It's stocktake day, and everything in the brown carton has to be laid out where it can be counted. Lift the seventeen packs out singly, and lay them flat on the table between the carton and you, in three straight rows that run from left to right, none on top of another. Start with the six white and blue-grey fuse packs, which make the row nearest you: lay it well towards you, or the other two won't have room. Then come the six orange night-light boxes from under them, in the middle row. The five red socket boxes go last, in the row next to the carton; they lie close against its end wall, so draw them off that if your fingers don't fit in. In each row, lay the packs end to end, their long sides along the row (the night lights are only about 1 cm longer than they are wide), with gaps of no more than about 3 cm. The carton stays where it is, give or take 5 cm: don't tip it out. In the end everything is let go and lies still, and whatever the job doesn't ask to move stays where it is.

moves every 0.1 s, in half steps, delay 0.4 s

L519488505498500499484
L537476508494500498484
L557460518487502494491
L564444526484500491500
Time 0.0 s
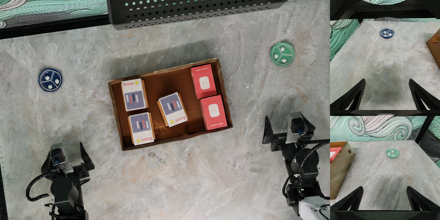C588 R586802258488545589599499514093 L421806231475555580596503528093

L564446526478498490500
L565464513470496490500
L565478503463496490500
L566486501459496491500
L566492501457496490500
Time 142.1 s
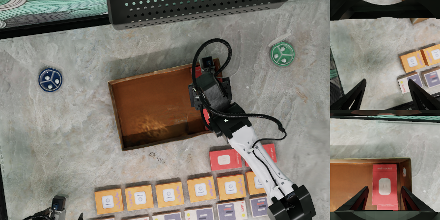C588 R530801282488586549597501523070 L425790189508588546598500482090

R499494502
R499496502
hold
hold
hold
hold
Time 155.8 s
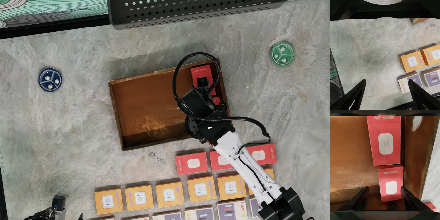C588 R532806260508597522598489516068 L425790189508588546598500482090

hold
hold
hold
R503498505
R510500509
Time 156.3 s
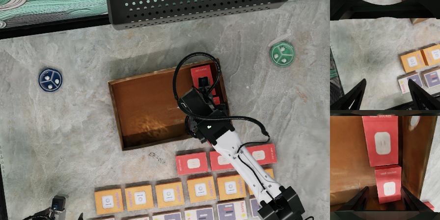C588 R533807260510597522598487515068 L425790189508588546598500482090

R512512508498500499500
R513522506494500498500
R506532500493498496500
R504538495491498495500
R500532494493496496500
R499522496494496498500
R497510497
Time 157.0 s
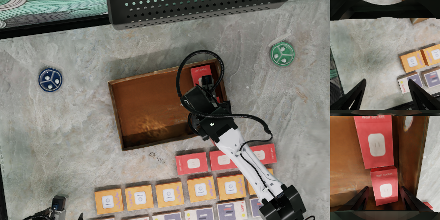C588 R535808261511597521598486514068 L425790189508588546598500482090

R497508497
R497508497
R497508497
R497508497
R497508497
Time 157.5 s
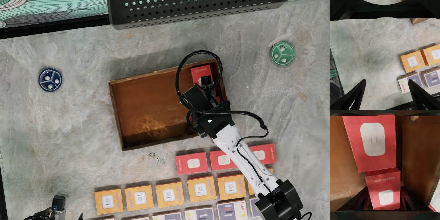C588 R536812261513598518598484514068 L425790189508588546598500482090

R497508497
R497504497
R496502499499498502477
R496502499499498502477
R496500499499500502486
R498500499499500502487
R498500499499500502487
R493476502505500504490
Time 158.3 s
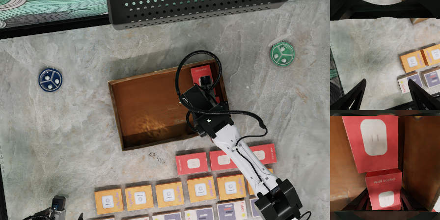C588 R536813261513598517598484515059 L425790189508588546598500482090

R490452508511500507490
R485412510519500513490
R482374514526500519490
R478344513532488525490
R475332508534474526490
R469350492531460523490
R464378480524452519490
R450414462516446511490
R439436450511444507490
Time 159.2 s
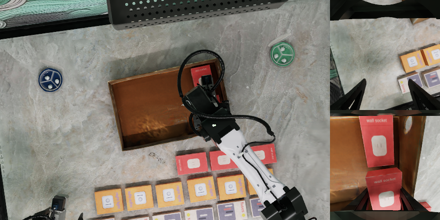C588 R534802261506597524598490517059 L425790189508588546598500482090

R435454443508444502490
R436464439504444499490
R442468439505446495490
R446474438504446493490
R449480436505446491490
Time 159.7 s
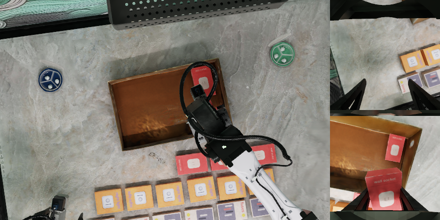C588 R527789256492595530589494544058 L425790189508588546598500482090

R451488437505446489490
R450496439505446489490
R452504439505446489490
R452514439505446489490
R452522439505446489490
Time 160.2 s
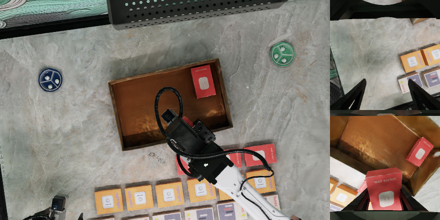C588 R515789244488596524568490573058 L425790189508588546598500482090

R447526442506446493490
R444528447507446498490
R441528451506446502490
R441526457507448506490
R450516470505460505490
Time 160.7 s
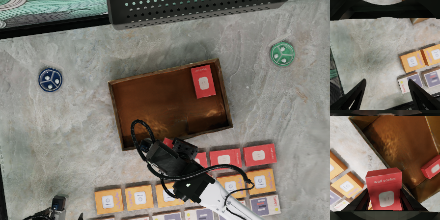C588 R505793231488597520538486591058 L425790189508588546598500482090

R457518482504468507490
R463518492504474507490
R466518495504478509490
R469516492504480507490
R472510490502484507490
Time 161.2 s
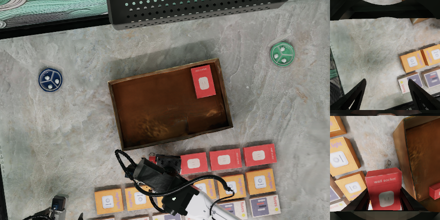C588 R496800222485598517507484599058 L425790189508588546598500482090

R474506495502488507490
R478506498502492507490
R481508501502494507490
R484510500502496507490
R484510500500496506490
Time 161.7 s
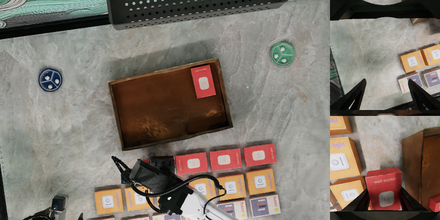C588 R492805220483597515496484599058 L425790189508588546598500482090

R484504500500498506490
R485498500500498506490
R487492501502498507490
R487490501502498507490
R488490499502498507490
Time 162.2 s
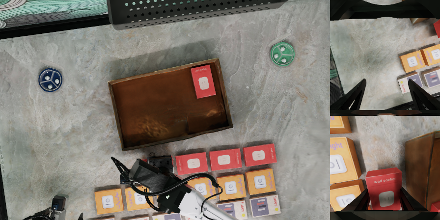C588 R491808220482597515493484598058 L425790189508588546598500482090

R490488499
R490490499
R492488498
R494488498
R496488499
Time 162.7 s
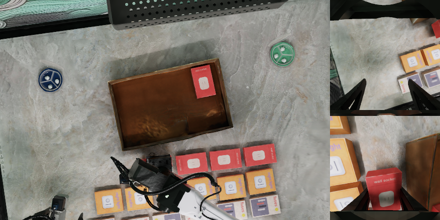C588 R490809221481597515493483598058 L425790189508588546598500482090

R498488499
R500488500
R500490500
R500490500
R498490501
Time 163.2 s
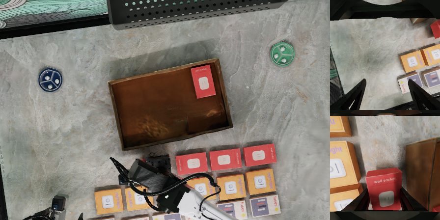C588 R489809220479597515492483598058 L425790189508588546598500482090

R498490501
R499494502
hold
hold
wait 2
R502514499497500495490
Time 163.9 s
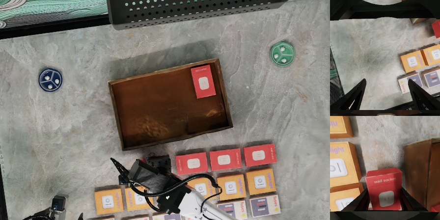C588 R489808220479596515492483598058 L425790189508588546598500482090

R505528497496502493490
R507536496493500488490
R512546493492500483490
R512552495492502483490
R512556493492500485490
R512550495493500488514
R509542496495500488510
R507538496494502490507
R509538496494502490500
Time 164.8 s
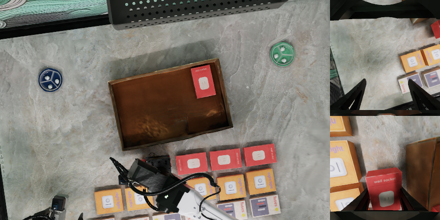C588 R490809220481597514492484598058 L425790189508588546598500482090

R507538496494500490500
R507538496494502490500
R507534496494502490500
R508498494497502495500
R505460495501500502500
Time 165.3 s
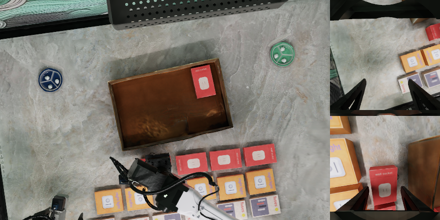C588 R490811220482597514492485598068 L425790189508588546598500482090

R510416494
R516382494503500505500
R524362511504504507500
R530360527504510509500
R542392543502522509500
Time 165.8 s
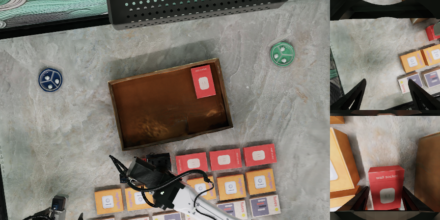C588 R491815219487598511491488599068 L425790189508588546598500482090

R550424559500534508500
R552448568500544508500
R545454570501548511500
R538454575504550516500
R534458580505550518500
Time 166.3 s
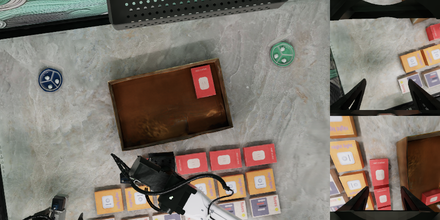C588 R494796223483598514497486599068 L425790189508588546598500482090

R533464584507552519500
R528464588509552521500
R523468589512552524500
R522474593513552522500
R524484594515554523500
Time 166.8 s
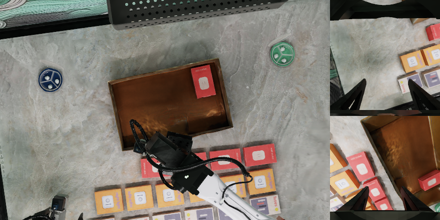C588 R503792237484597517526488596068 L425790189508588546598500482090

R524490596515554521500
R523502598516554519500
R525514598517554515500
R528522597517556513500
R528520597518556511500
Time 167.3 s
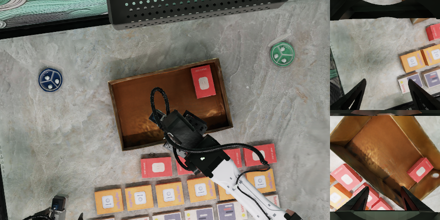C588 R510789251479594525555490583068 L425790189508588546598500482090

R530522595518556509500
R532524596519558507500
R535528592519558505500
R535526584518556503500
R530514566516544500500
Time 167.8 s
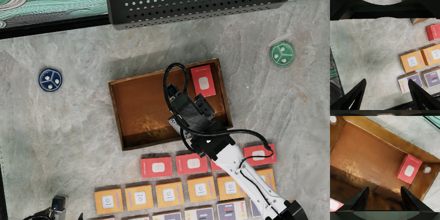C588 R515795265483592536578491562068 L425790189508588546598500482090

R530510556515536500500
R533506546513530499500
R534506542511526499500
R535508539509524498500
R528506533509520496500
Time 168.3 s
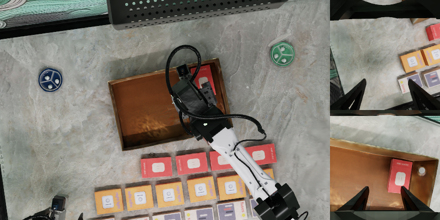C588 R520803277493590543592489537068 L425790189508588546598500482090

R526504526509514496500
R526500519509510496500
R528502518507510498500
R533504515507510498500
R533498515507508498500
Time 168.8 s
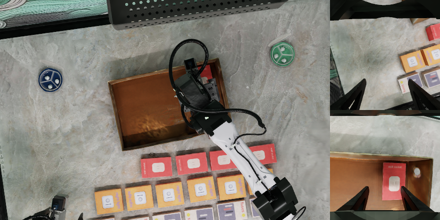C588 R523806280499589545596488527068 L425790189508588546598500482090

R525492515509508498500
R516480517511506499500
R512476518512506501500
R512476516511506499500
R512476516511506499500
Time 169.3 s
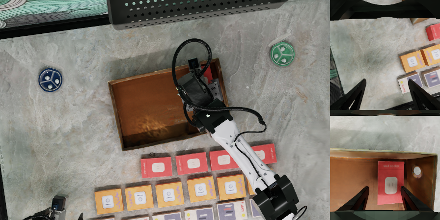C588 R527809280501590543596487525068 L425790189508588546598500482090

R512476516511506499500
R510476515510506501500
R509478511508504500500
R507480506506502502500
R501482504
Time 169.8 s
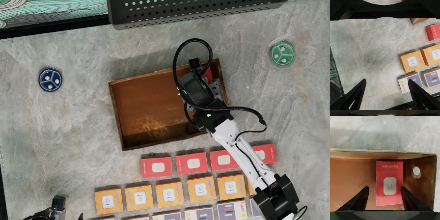C588 R527809281502590544596487524068 L425790189508588546598500482090

R498488501
R498496499
hold
R499504498
R499504498
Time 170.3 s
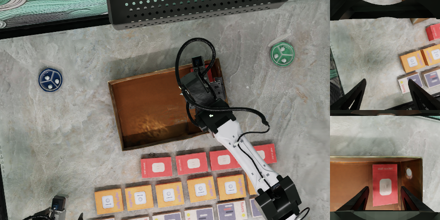C588 R529807282503588547597486522068 L425790189508588546598500482090

R499504498
R499504498
R499504498
R499504498
R499504498
R499504498
R499504498
R499504498
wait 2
R501508498
R502514499496498499500
R501524496495498496500
R501530498495498496500
R501536496493498496500
R501544496491498495500
R504548495491498495500
R504550495491498495500
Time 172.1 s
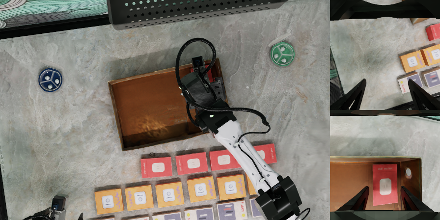C588 R529807282502588547597486522068 L425790189508588546598500482090

R504546495491498495500
R503544497491498495500
R503542497493498496500
R503540497493498496500
R503538497493498496500
R502536499493498496500
R501532498495498496500
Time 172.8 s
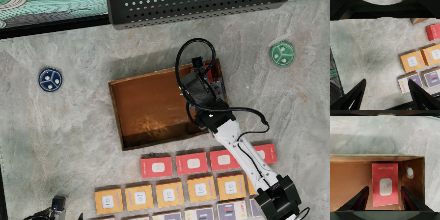C588 R529808282503589546596486522068 L425790189508588546598500482090

R502520501
R499502502500500500477
R499502502500500500477
R499502502500500500487
R499502502500500500488
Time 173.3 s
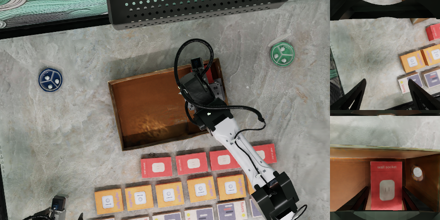C588 R529813281504590543596484523068 L425790189508588546598500482090

R499502502500500500488
R499502502500500500488
R498478501503500503490
R494454498509500505490
R488418491514498510490
R482382483521498514490
R469366469523490515490
R452356462524482517490
R435376451521470516490
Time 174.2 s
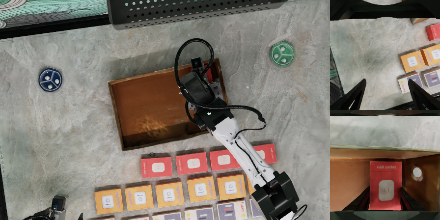C588 R529813281504590544596485523057 L425790189508588546598500482090

R431404442513462512490
R432428436509458506490
R435438435505456504490
R433438432504456501490
R432434430504456501490
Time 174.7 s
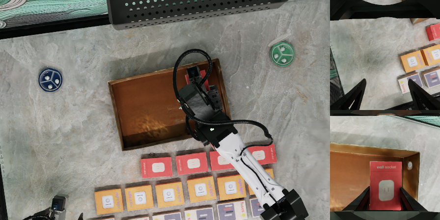C588 R524799274496587549594487531057 L425790189508588546598500482090

R435434426504456501490
R437432427504456501490
R436430429504456501490
R436428429504456499490
R434428430506456502490
